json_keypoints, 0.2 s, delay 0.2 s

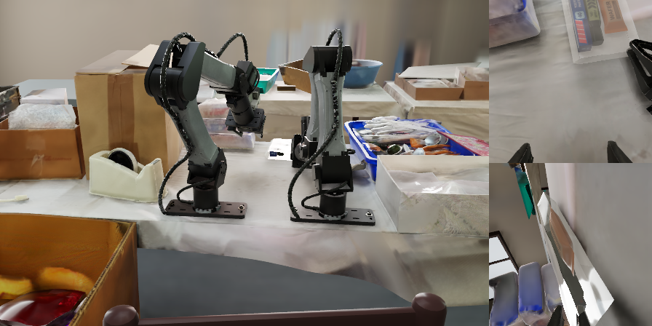R 373 -64 34, 90 27 -33, -35 3 -93, 12. L 275 70 119, 62 -15 -77, -23 -97 1, 59. Camera -990 -52 517, 93 10 -36, 11 -99 0
{"right": {"points": [264.2, -95.8, 74.2, 378.4, -64.3, 49.1, 367.0, -63.4, 19.0]}, "left": {"points": [200.6, 88.7, 211.4, 265.9, 32.0, 119.3, 283.9, 108.9, 118.6]}}

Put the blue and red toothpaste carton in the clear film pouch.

{"right": {"points": [241.7, -93.9, 85.8, 356.5, -61.2, 62.8, 342.5, -60.1, 26.8]}, "left": {"points": [200.6, 88.7, 211.5, 265.7, 31.5, 119.4, 284.0, 109.4, 118.8]}}
